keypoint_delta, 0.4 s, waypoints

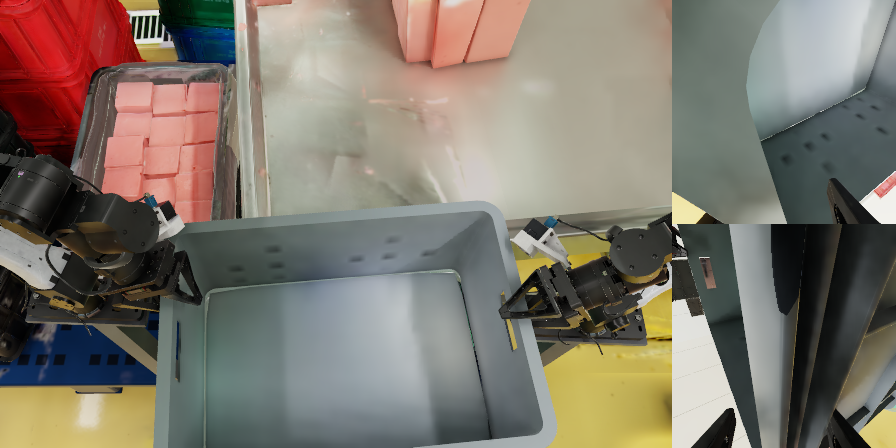R 261 757 240, -83 51 -24, 51 86 7, 61. L -209 752 259, 47 85 -23, 88 -48 1, 60. Camera 938, 1 89 45, 100 -2 0

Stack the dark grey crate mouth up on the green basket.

R529444506500528508544536508 L474448511504500492480508504
